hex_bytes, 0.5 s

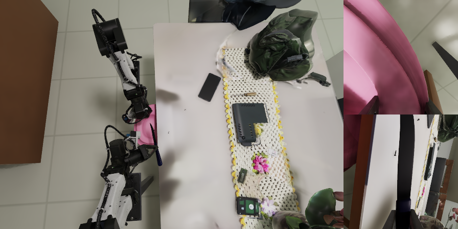R -80 829 50, 79 47 40, 43 -88 19, 17. L -157 949 251, 7 98 -18, -68 18 71, 51. Camera 897, 0 97 25, 100 0 0

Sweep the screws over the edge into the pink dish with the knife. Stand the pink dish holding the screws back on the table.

8037FA8028098087FFFFF800800800800800800DD5
